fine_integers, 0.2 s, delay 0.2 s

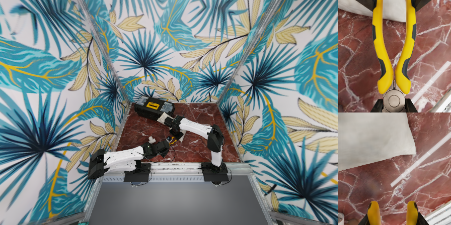R 219 -4 118, -1 -2 -100, -71 -71 2, 48. L 133 79 111, 42 -40 -82, -69 -73 0, 24. Camera -120 59 891, 62 0 -78, 0 -100 0
21887,-382,11761,28820,-11939,56,4757,13317,7867,11139,26017,-10318,8262,2415

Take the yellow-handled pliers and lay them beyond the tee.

21867,-366,11785,28825,-11953,34,7404,13215,7973,11032,26056,-10352,8216,0
